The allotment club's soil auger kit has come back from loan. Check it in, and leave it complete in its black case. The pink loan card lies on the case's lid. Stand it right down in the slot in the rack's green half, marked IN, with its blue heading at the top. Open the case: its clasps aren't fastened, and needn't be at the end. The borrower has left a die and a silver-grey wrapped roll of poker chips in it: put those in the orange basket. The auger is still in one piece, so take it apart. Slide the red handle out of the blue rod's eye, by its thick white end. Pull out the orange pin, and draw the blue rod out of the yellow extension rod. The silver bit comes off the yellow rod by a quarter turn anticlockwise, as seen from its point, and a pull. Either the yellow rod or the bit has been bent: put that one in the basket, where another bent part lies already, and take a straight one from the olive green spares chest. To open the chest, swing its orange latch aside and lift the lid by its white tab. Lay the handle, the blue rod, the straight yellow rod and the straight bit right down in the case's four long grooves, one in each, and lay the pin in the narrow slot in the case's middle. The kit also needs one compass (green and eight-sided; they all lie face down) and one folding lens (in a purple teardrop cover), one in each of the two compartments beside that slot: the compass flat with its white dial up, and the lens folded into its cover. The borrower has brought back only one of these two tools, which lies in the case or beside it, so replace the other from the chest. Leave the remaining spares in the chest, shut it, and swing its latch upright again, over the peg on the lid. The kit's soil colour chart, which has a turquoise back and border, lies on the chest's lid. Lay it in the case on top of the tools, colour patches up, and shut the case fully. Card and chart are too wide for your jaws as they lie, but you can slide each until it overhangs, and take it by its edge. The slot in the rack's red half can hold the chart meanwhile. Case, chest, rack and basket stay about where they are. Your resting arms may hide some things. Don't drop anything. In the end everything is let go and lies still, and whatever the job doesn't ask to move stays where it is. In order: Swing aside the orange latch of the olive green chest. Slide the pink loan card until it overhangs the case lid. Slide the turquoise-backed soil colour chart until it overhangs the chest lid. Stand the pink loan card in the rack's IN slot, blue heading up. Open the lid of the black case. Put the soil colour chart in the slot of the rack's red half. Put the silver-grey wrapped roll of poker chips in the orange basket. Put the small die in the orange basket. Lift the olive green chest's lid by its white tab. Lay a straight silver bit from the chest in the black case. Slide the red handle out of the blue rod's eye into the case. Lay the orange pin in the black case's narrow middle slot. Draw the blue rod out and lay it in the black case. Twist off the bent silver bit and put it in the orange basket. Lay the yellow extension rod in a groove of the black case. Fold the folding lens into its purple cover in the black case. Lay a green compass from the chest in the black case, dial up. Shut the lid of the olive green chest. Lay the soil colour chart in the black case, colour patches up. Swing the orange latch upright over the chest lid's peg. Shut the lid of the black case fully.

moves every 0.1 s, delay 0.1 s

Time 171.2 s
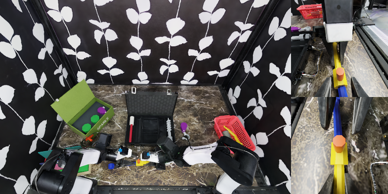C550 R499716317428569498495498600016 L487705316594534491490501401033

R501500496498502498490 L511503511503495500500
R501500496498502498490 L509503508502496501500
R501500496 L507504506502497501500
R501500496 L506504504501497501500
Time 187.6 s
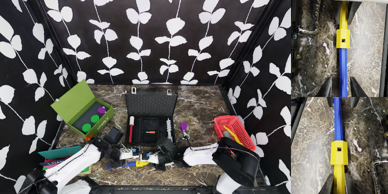C550 R499716316428570498496499600016 L473706316540592501507498400031

L495499497503500495500
L496498498504500495500
L497497499504500495500
L497498499503501495500
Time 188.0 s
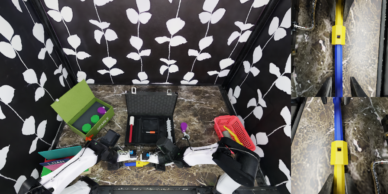C550 R499716316428570498496499600016 L471706313543590501507498400031

L497498500503501496500
L498498503503500497500
L500498506504500497500
L501497508504500497500
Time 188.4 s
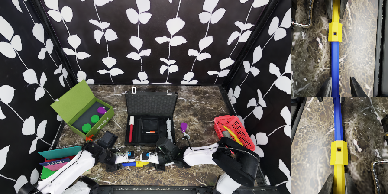C550 R499716316428570498496499600016 L470706311544590501508497400031

L502498508504500497500
L502497507505500498500
L502497507505500498500
L502497507504500498500
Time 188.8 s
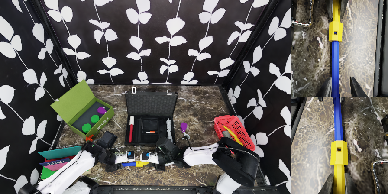C550 R499716316428570498496499600016 L470706311544590501508498400031

L502498508504500498500
L502498507504500498500
L502498506503500498500
L502498505503500498500
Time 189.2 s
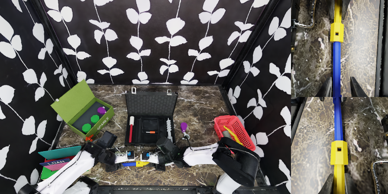C550 R499716316429570498496499600016 L470706312545589503508499400031

L501499503
L501499501
hold
hold
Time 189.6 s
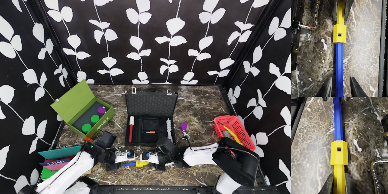C550 R499716316429570498496499600016 L470706313546588505508502400031

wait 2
L505503504501502496500
L510506508503504492500
L509514508503503492500
L507517506503502494500
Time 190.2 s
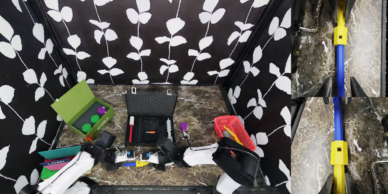C550 R499716316429570498496499600016 L471707314550587505507502400031

L505516506502502496500
L504513506502501497500
L503511506
L502509504502500499500
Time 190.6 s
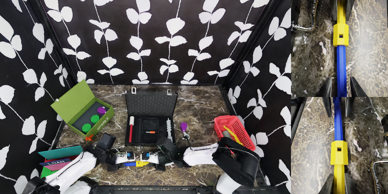C550 R499716316429570498496499600016 L472713314553585505506502400031

L501507503
L500507502500500500500
L499508500
L499508499498500501500
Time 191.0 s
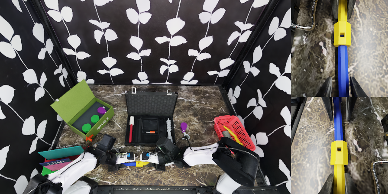C550 R499716316429570498496499600016 L472715315553584506506503400031

L499506498
L499504497498500501500
L499503497
L499502498
